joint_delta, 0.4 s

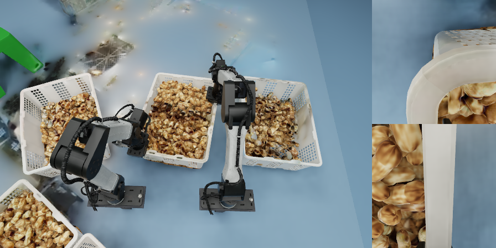R joints 3 133 99 -50 0 14, 462 -187 184, 10 0 -99, -19 -98 -2, 14. L joints -16 87 31 -29 5 -96, 202 138 174, 6 -11 -99, 98 -17 8, 14. Camera -162 -36 1075, 49 -1 -87, 3 -100 2

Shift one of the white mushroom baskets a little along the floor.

R487493513567455431486 L375500481543450321486
